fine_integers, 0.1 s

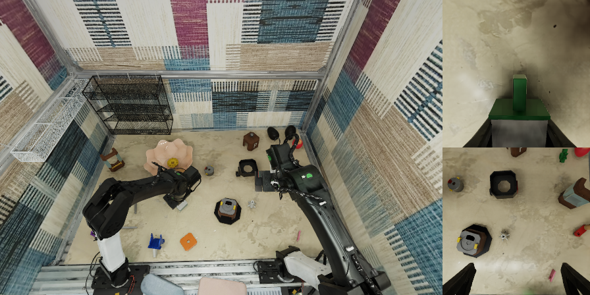R 240 -255 258, 52 0 -86, 1 -100 0, 93. L 294 134 22, 22 26 -94, 73 -68 -1, 47. Camera -132 -73 893, 64 -1 -77, -3 -100 -1
23965,-25468,25822,30259,93,8398,9260,29382,13375,2192,-27121,-11764,-4690,4729

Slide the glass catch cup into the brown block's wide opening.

23958,-25486,25833,30260,103,8394,9260,29381,13291,5240,-27194,-11834,-4680,3598
